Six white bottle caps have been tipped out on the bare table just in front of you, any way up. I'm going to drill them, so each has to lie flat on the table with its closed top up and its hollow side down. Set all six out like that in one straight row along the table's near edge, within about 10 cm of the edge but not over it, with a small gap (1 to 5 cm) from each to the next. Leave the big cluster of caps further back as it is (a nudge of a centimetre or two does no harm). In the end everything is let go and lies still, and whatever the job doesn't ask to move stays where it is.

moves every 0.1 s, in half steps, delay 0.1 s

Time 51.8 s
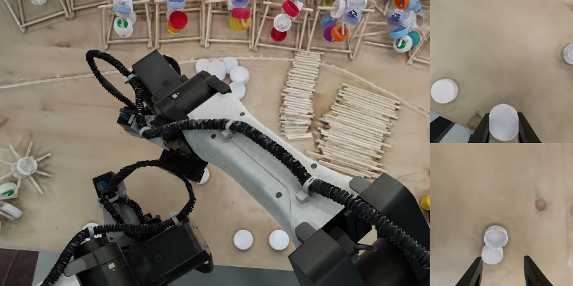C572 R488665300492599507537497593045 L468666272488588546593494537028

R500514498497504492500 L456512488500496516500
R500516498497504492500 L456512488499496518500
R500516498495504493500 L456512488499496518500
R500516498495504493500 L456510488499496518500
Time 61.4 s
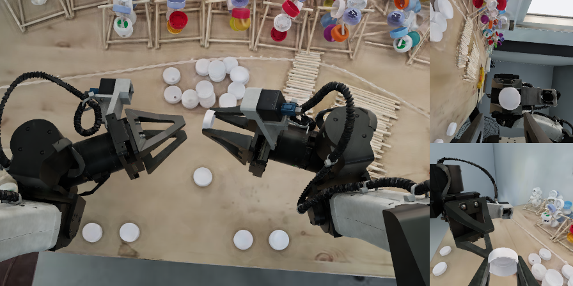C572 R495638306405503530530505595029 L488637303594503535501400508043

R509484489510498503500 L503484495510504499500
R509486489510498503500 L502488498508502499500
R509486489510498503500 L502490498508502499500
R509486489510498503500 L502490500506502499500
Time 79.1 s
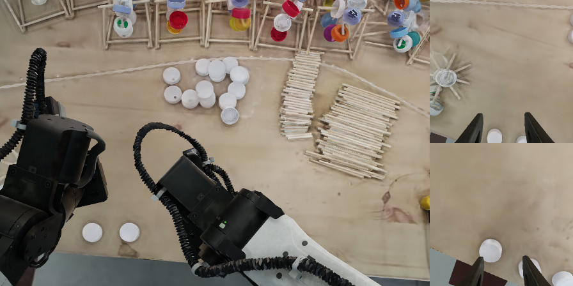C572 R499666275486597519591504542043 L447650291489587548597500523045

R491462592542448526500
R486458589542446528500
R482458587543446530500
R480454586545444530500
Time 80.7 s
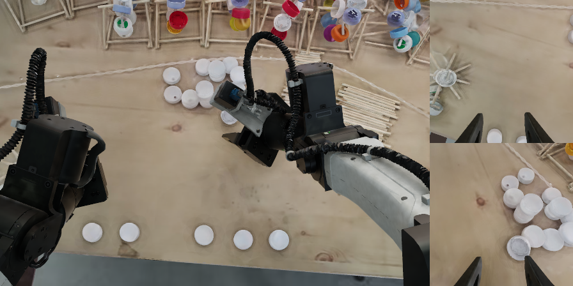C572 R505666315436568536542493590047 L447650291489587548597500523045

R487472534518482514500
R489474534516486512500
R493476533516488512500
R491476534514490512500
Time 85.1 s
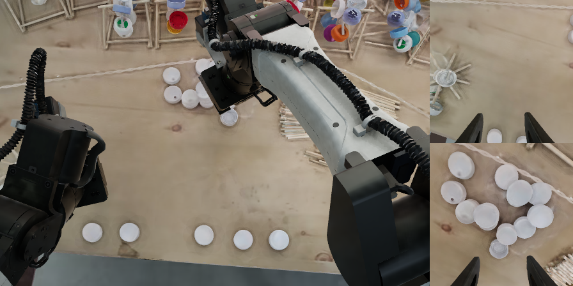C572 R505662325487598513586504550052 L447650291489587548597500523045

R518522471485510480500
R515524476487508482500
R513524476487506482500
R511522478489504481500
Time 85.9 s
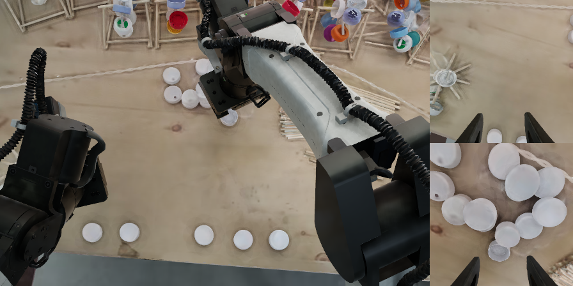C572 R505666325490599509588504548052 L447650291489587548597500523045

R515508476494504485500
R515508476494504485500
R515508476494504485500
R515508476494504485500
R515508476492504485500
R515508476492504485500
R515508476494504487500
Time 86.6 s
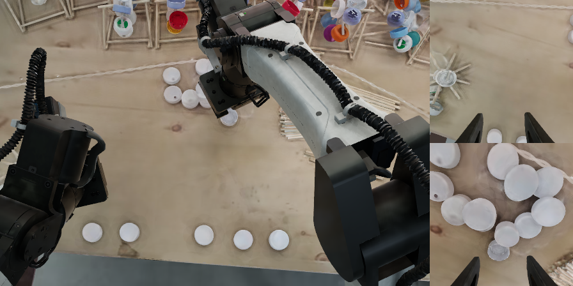C572 R505666324492599508588503548052 L447650291489587548597500523045

R513508480494504487500
R514508482494504489500
R514508482494502489500
R512508482494502489500
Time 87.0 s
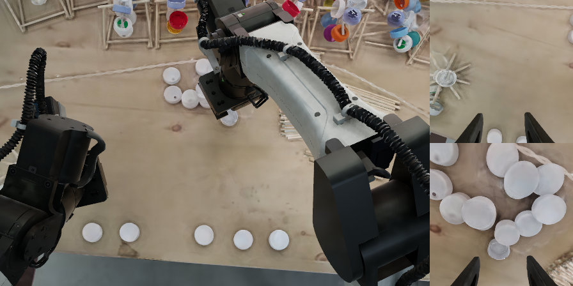C572 R505666324493599508588503547052 L447650291489587548597500523045

R512508482494502489500
R512508482494502489500
R512508482494502489500
R511508480494502489500
R510506482495502491500
R510506486495502493500
R510506488495502495500
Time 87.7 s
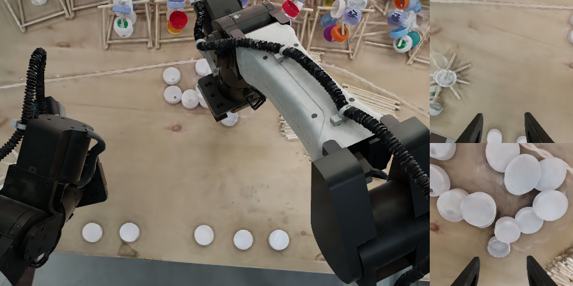C572 R505666323496600507588500547052 L447650291489587548597500523045

R509506491
R507506493
R507506493
R505522489493500495500 L504500499501502496500
R502536486489500493500 L508498501501502490500
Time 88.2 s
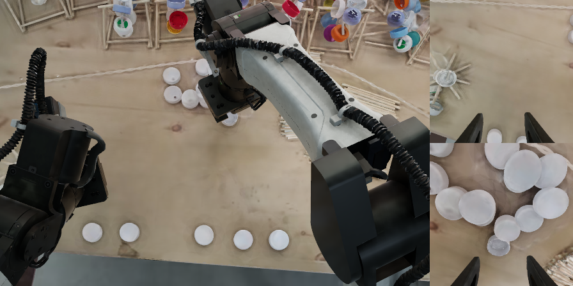C572 R506666323496600507588500547052 L447650291489587548597500523045

R501548482487498494500 L514498502502502484500
R499550482487498494500 L520496501501504478500
R500538486491498495500 L527492502502506471500
R501528492493500497500 L531490504503508467500
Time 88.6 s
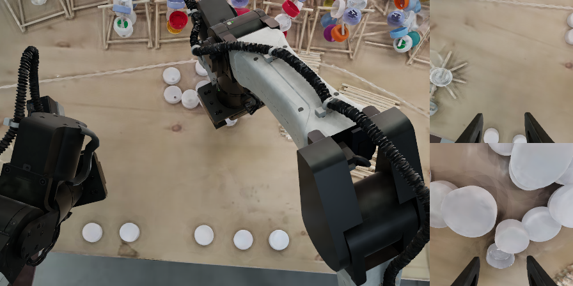C572 R506673321499600501588501547052 L448650292495588546597493524045

R501518494 L537486505505508465500
R501514496 L541486504505510463500
R499510496 L543486504505510461500
R500508498 L541486504504510459500
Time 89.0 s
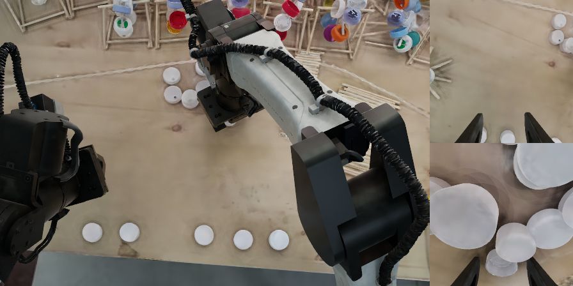C572 R506674320499600499588501548052 L451649292510588547595477523045

R502508498498500498472 L543486504506512459500
R502508498498500498472 L545488502506512459500
R500508498498500498485 L546490500506512459500
R500508498 L546494496504512459500
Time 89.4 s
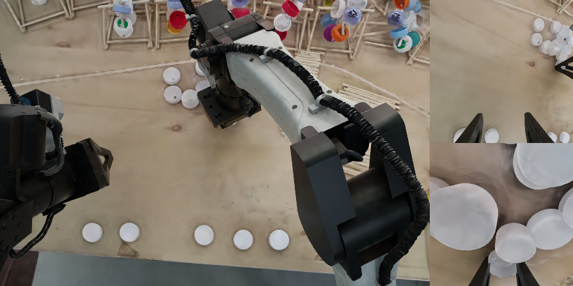C572 R506674320500600499588501548028 L456647294526584548589460520045

R500494498503498504500 L544496494502512459500
R500480498507494509500 L544496494502510457500
R497458496515490520506 L544494496502510457500
R495438497525484531500 L544496494500510458500
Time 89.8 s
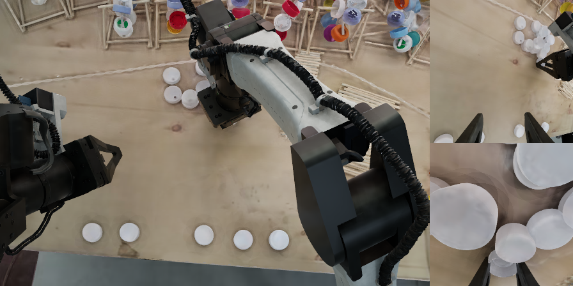C572 R506674320499600501588501548028 L460646295541577548582446517045

R492424497532480538500 L546496494500510456500
R483414510539478545500 L546498494500508456500
R482418517543478548500 L544500494498508456500
R480428515543478550500 L544498496498508456500
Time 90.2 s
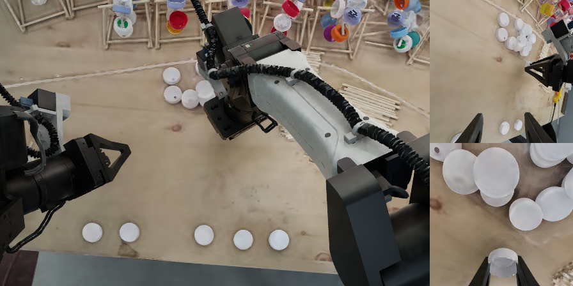C572 R506667315484598510583508555028 L464645295555568548572432514045

R477436509543476550500 L542494496498508456500
R475434510545476550500 L542494494498510456500
R471430512547474550500 L542492494500510454500
R471426512550474552500 L542492494500510454500
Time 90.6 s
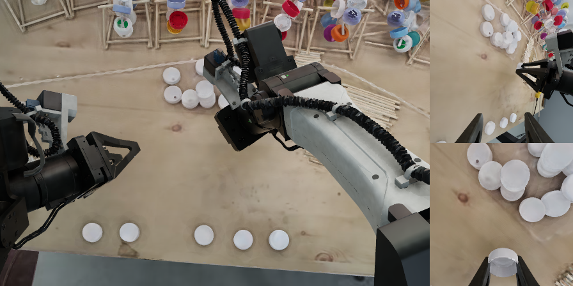C572 R505663312465591520576516563028 L468644296567557547559420513045

R471424512550474552500 L542490494500510454500
R473424510550474552500 L540486494500510456500
R471420510552474551500 L538486495502510455500
R471418506554474553500 L538484495502510455500
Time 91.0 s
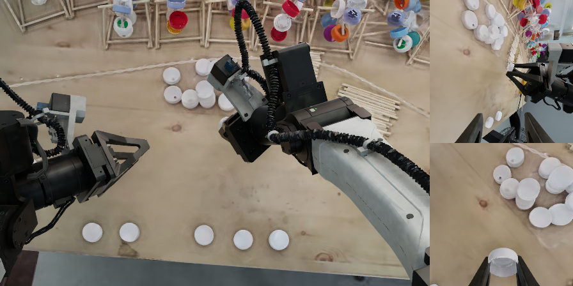C572 R503659310446579529567520571028 L473643297577544545543411513045

R472414504556474553500 L538484495502510455500
R474410504556474553500 L538478495502512457500
R476406503558474550500 L538476495504512459500
R476404501560472550500 L538472495507514463500
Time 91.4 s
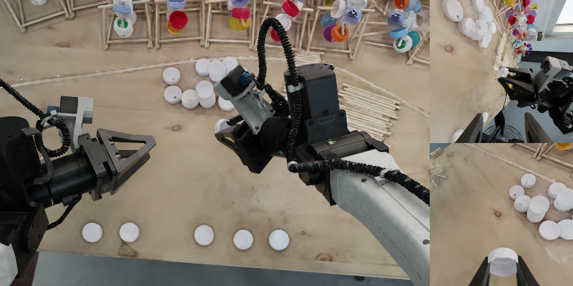C572 R501656309429561534557522579028 L476643298584530545526405514045

R479402497560472550500 L539472492507514465500
R481402493560472550500 L537470491509514466500
R482400490560474552500 L537468491510514468500
R484404486558474550500 L537466493512516470500
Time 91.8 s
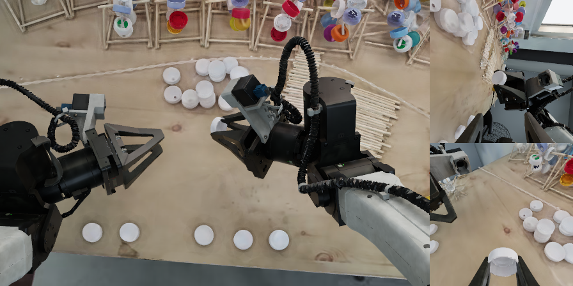C572 R499649307415539537546517587028 L480642300589517543512402514045

R488414486551476545500 L538460495515516476500
R492428485542480537500 L535462493514516482500
R496434484537484531500 L531460494514516486500
R500442484534486526500 L528466496512514488500
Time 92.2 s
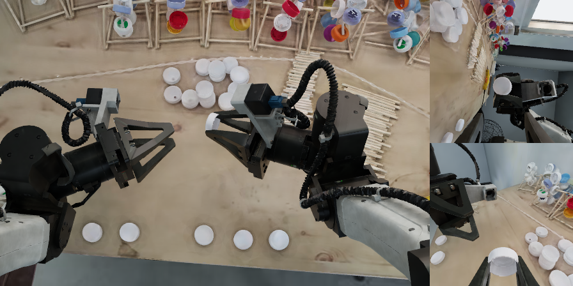C572 R496643307408518534536511593028 L484639302592507539504401510045

R504452485527488520500 L522474497511512490500
R506458485525490517500 L520478495509512493500
R506462483522492515500 L520478497509512495500
R505468481520492513500 L522478499510512497500
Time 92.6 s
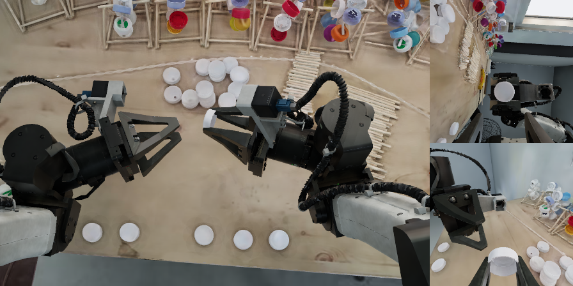C572 R495639306406508532532506594028 L486637303593503538501400506045

R508474483518492512500 L522484495506512497500
R508476485515494508500 L517492492504510497500
R508478487515496506500 L512496488502508498500
R510482486513498504500 L510498488500508498500
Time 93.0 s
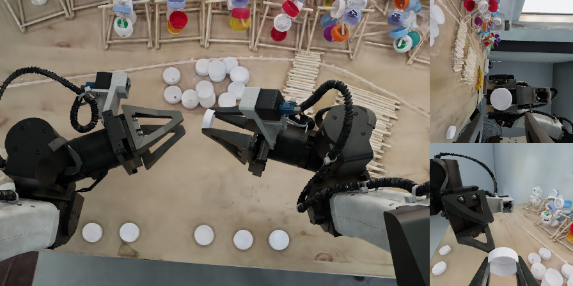C572 R495638306405503530530504595028 L487635304593502536501400504045

R510484486511498505500 L510496486502508498500
R510488486508498503500 L510496486502508498500
R510488488508498503500 L510496486502508498500
R509490489508498503500 L510498486502508498500
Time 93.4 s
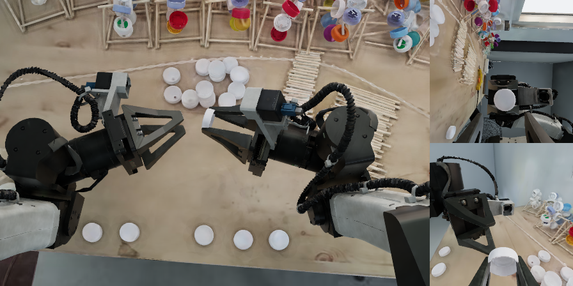C572 R495637306405502530530504595028 L487635304593502536500400504045

R509490489508498503500 L510498488500508500500
R509492489508498501500 L510498486500508500500
R510490488508498501500 L510498486500508500500
R510490488508498501500 L510498486500508500500
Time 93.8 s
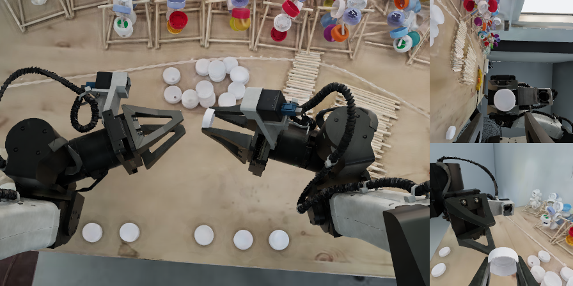C572 R495637306405502530530504595028 L487635305593501536500400504045

R510490488508498501500 L510498486500508500500
R510492488508498501500 L510498486500508500500
R510492488508498501500 L510498486500508500500
R507490489508498501500 L509498489500506500500
R505488491508498503500 L505498493
R505488491508498503500 L503498495
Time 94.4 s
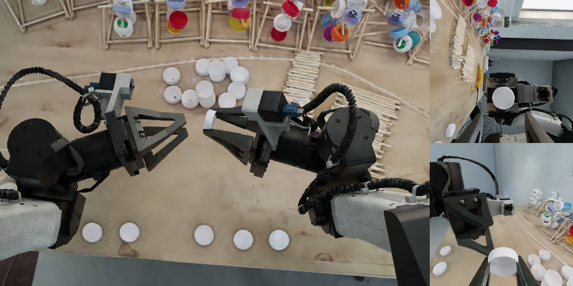C572 R495637305405502530530504595028 L488635303594501534500400504045

R505488491508498501500
R505490491508498501500
R505492491506498501500
R505492491506498501500
R505492491506498501500
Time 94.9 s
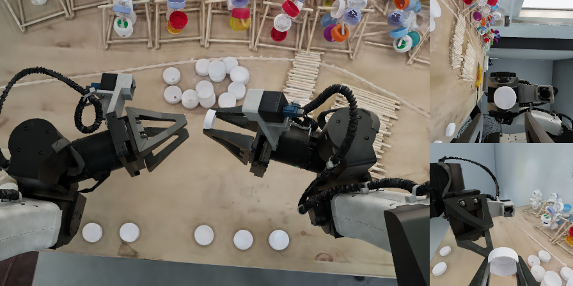C572 R495637305405502530530503595028 L489635303594502533500400504045

R505492491506498501500
R505492491506498501500
R505490493506500501500
R506490497506500501500
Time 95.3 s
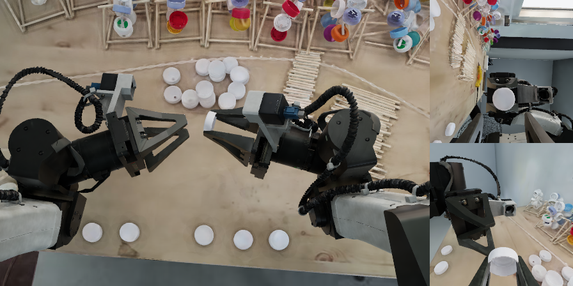C572 R496637304404502529529503596028 L489635303594501533500400504045

R504490499
R502490500
R500490500
R500492500
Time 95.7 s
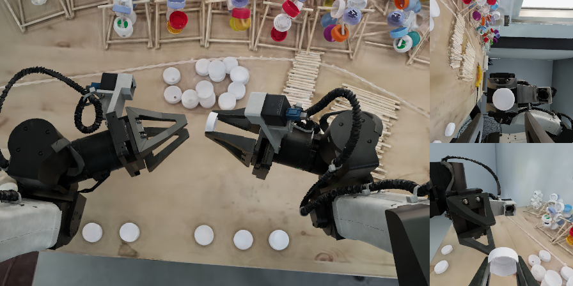C572 R496637304404501529529502596028 L489635303594501533500400504045

R500494500 L515502504500506500500
R500498500502500500500 L527504506500510500500
L525504509500508500500
L524512513498508500500
L522518511494506501500
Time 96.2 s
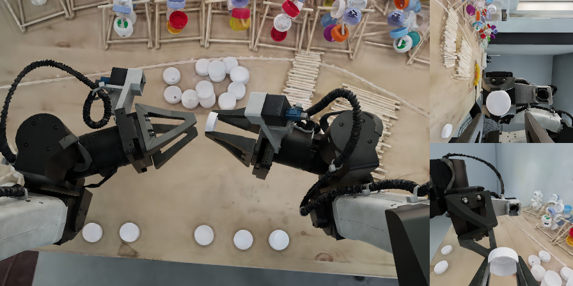C572 R496637304404501529529502596028 L493633303596500529500400501045

L524518513494506501500
L522516511496506501500
L514516510494504501500
L512518510
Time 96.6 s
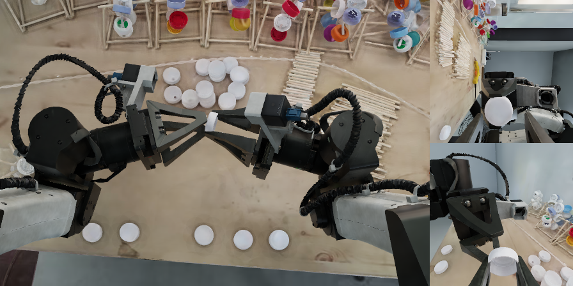C572 R496637304404501529529502596028 L496633304597500525500400501045

L514516510496504501500
L516518512496504501500
L514518512
L509516509
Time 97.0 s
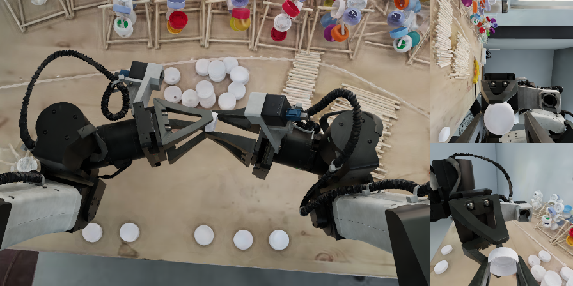C572 R496637304404501529529502596028 L498634304597500523500400501045

L505514507
L503514510
L501514510496500501478
L501514510496500501478
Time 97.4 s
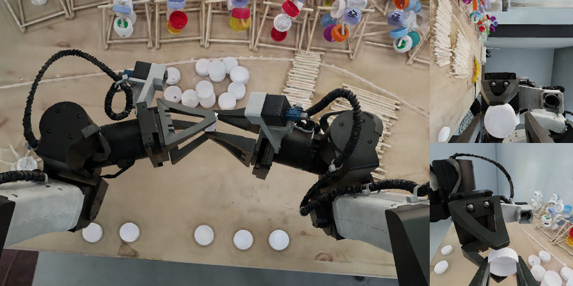C572 R496637304404501529529502596028 L499634304597500522500400501035

L501514510496500501488
L501510510
L501510510
L499510508
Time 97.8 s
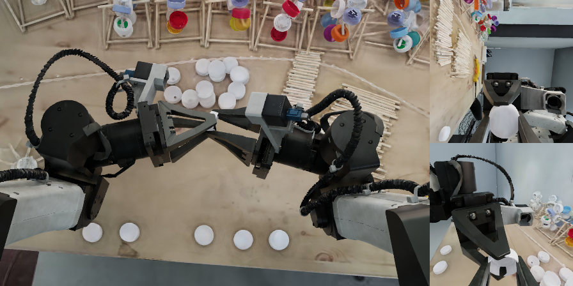C572 R496636305405501530530501595028 L499634304598501522500400502028

L499510508498498500506
L499508508
L499508508
L499508508
L499508508
L499508508
L499508508
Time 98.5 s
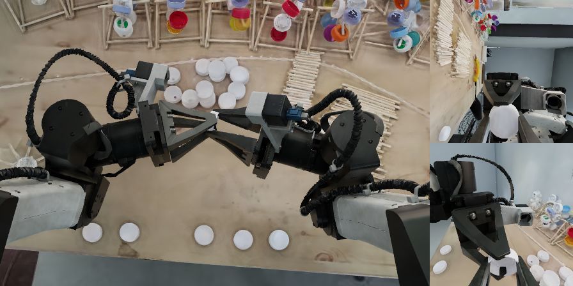C572 R496637305405501530530502595028 L499635304598501521500400503028

L499506506
R499496496 L497504507
R500496498 L497504505
R500496498 L497504505
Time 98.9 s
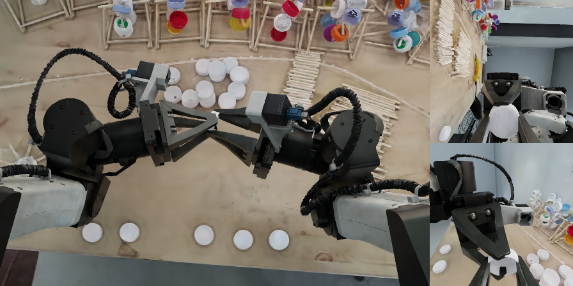C572 R497637305405502530530502595028 L499635304598501521500400503028

R500496498 L497504505
R499496496 L497504505
R499496496 L497504505
R499496496 L499502504
R499496496 L498502502
R499496496
R500496498 L498502502
R500496498
R500496498
R499496496
R499496496
R500496498
R500496498
R500496498
R499496496500498502529
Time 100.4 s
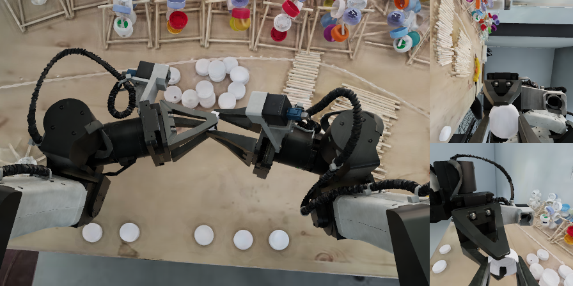C572 R497637305405502530530502595028 L499635304598501521500400503028

R499496496500498502529
R500496500500500502516
R501500504
R501500506 L501502496
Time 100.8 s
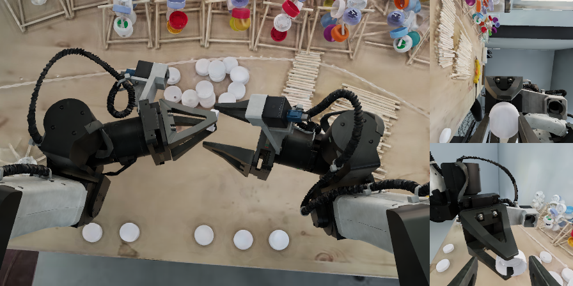C572 R496636303404501527527501596056 L499635305597501523500400503028

R501502508498506500500 L501502496
R515502506496506501500 L501502496
R527502502496506501500
R534502497496506501500 L484502490501502504500
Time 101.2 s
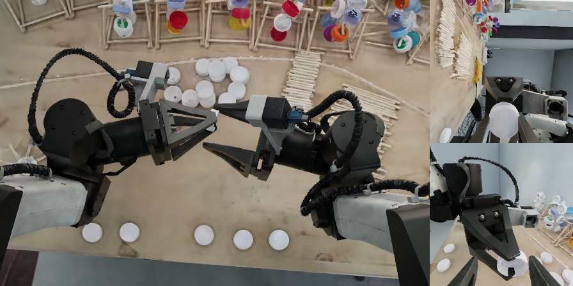C572 R497637303404501526526501596056 L499635305597501523500400503028

R540500498498508500500 L468504486501500506500
R547508491497510494500 L464508475502500516500
R552518483495510491500 L466506462503500524500
R559530475490512485500 L477506453505502534500
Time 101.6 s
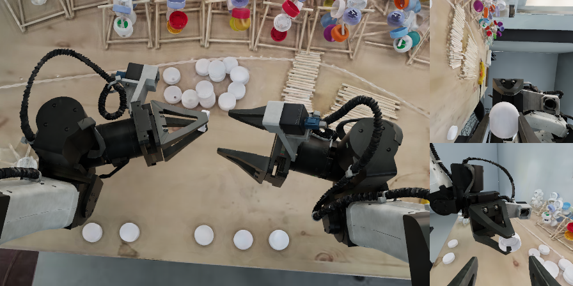C572 R504637300404502529529501596056 L495636305596507526506400502028

R559546474483514482500 L481520448502502540500
R557556472479512481496 L477540449497498549500
R552564470477512481500 L475550453495494553500
R550566469477510481500 L475544455496494555500
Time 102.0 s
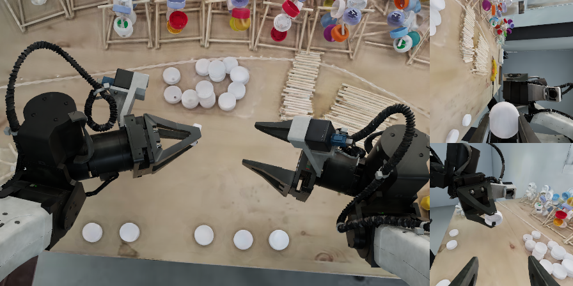C572 R513639297407510535535501594053 L492638298593525528526404498028

R547566463475510483500 L475536455500494555500
R545564461475508483500 L475532453500496555500
R545560459477508483500 L473530453502494556500
R546558457477508483495 L472526456504494556500
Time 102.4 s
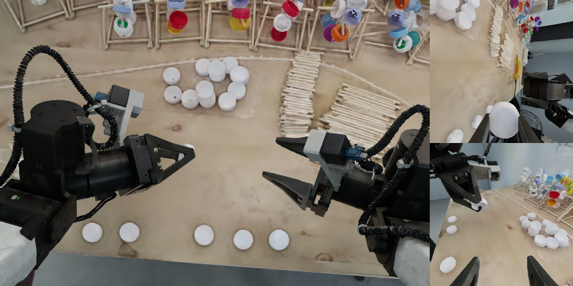C572 R520646292410520539541505591053 L489643292582548531551414499028

R547552459479508483495 L470522458504492554500
R545544463482506484500 L468518460506492554500
R546540465483506482500 L466516462506490554500
R538534470486504484500 L465514465508490553500
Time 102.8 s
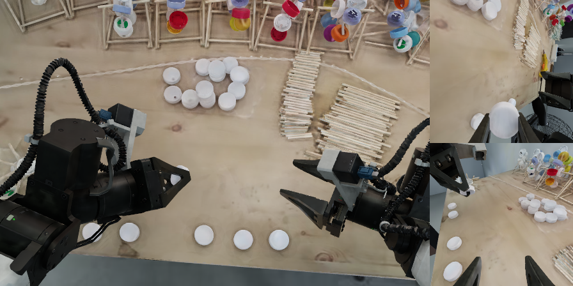C572 R528652288414528543546507589048 L486648285566568533572431498028

R530532471484502486500 L463512467508488553500
R517526477484500490500 L459510469508486553500
R510520484487500494500 L460508471510484553500
R507516491487500496500 L456506472509482551500
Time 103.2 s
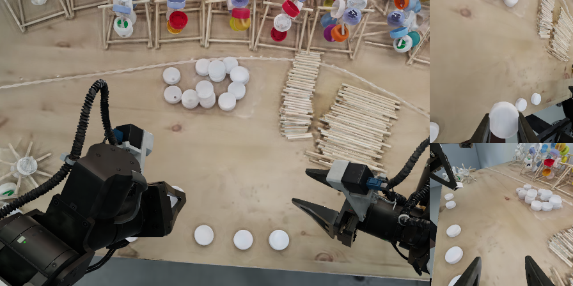C572 R531654285416533543547506588048 L484652278545582535588453495028

R505514495487500496500 L454504474511478549500
R506512497488502498500 L454502474511476549500
R506512497488502498500 L454504474511476551500
R506512497488502498500 L452512476511474551500
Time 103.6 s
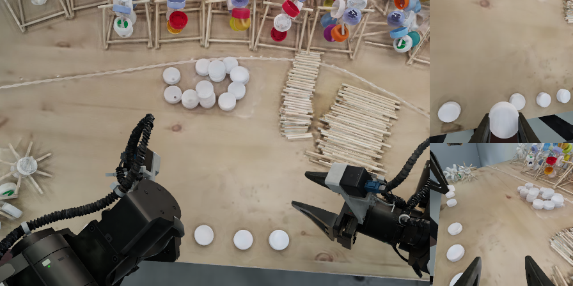C572 R531655284416533543547505588048 L481655272523589539597477494028

R508512497488502498500 L450516477511474551500
R506510497488502498500 L462526485514474538500
R506510497488502498500 L473526494514476526500
R506510499488502498500 L482524503514478514500
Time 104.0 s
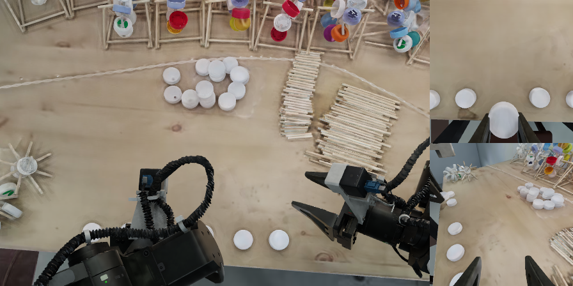C572 R531655284416533543547505588048 L478661268501590543600500498028

R506510499488502498500 L486522504513482508500
R506510497488502498500 L489522506510486503500
R506510497488502498500 L491522505510488501500
R506510497488502500500 L493520505508490497500
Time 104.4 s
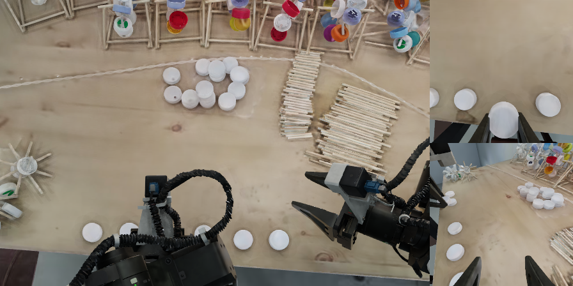C572 R531655284416534543547505588048 L478664269496589546600503502028

R506510497488502500500 L497518505508490497500
R506510497488502500500 L497518505507492495500
R506510497488502500500 L497518505508492497500
R506510497488502500500 L492514503506492497500
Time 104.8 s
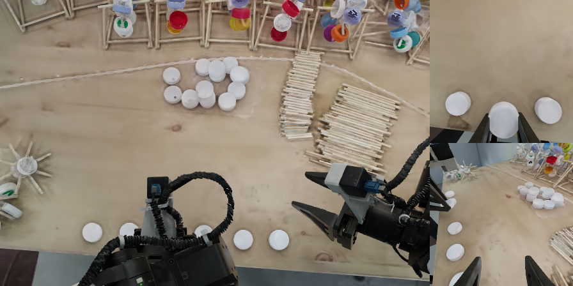C572 R531655284416534543547506588048 L479667269498588547600501503028

R506508499490502497500 L492508503506492499500
R504506499492500499500 L490504501504494499500
R502504500 L486504500504494501500
L484504500504494501500
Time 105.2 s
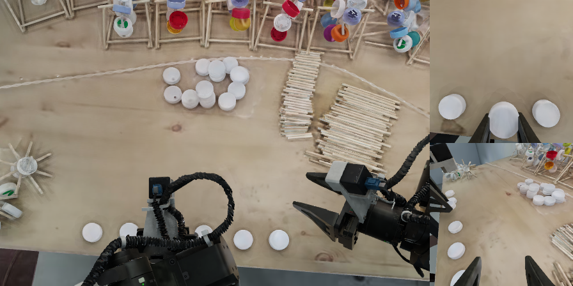C572 R532656284416536542547509588048 L481667270499588548600499503028

L484504498504494501500
L484504498503494504500
L484504498503494504500
L484502498503494504500
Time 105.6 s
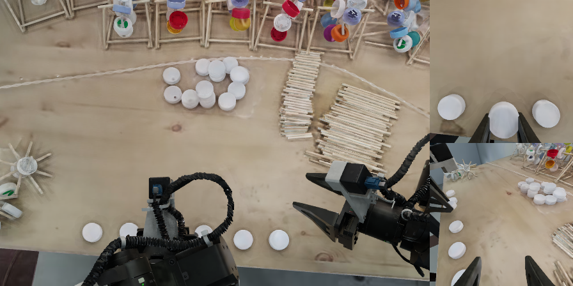C572 R532656284416536541547510588048 L480668270499588548600499503028

L484502498502494502500
L484502500504494501500
L484502498503494504500
L484502498503494504500
